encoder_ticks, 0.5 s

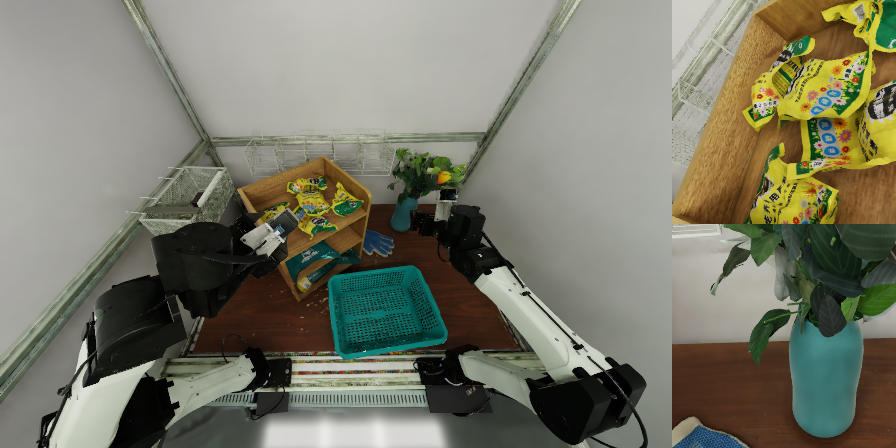R joints 13 70 64 -13 8 8, 405 -245 310, 94 5 -34, 2 -100 -9, 89. L joints -52 60 102 -64 -33 35, 222 192 472, 92 -23 -32, -40 -60 -69, 58. Camera -40 57 789, 65 0 -76, -1 -100 -1
2194,2845,2772,1896,2140,2142,89,1452,2727,3212,1315,1673,2443,58

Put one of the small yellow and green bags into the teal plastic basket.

2194,2845,2772,1896,2140,2142,89,1329,2781,3150,1313,1546,2497,58
